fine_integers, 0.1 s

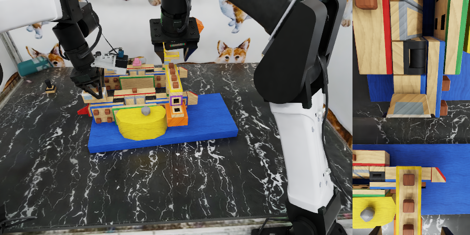R 357 -58 243, 35 3 -94, 9 -100 0, 51. L 388 155 126, 1 -20 -98, -100 -6 1, 31. Camera -158 -35 505, 74 -4 -67, -6 -100 0
35703,-5793,24298,-30714,-1373,-5556,5100,38804,15493,12642,21755,-20511,2143,3124

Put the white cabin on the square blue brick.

35703,-5795,24300,-30714,-1373,-5557,5174,38289,15976,10708,21752,-20424,1234,0
